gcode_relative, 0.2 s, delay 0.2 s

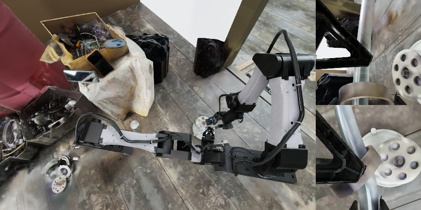R 227 -234 195, -11 28 -95, 94 35 -1, 21. L 186 -197 188, 95 -19 -24, -28 -18 -94, 54. Camera -78 11 1001, 44 14 -89, 17 -98 -7

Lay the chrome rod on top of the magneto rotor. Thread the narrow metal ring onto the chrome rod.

T1 G91 G1 X0.0 Y0.0 Z0.0 A0.0 B0.0 C0.0 S0.0
T2 G91 G1 X0.7 Y0.7 Z-0.1 A0.0 B0.0 C0.0 S72.5
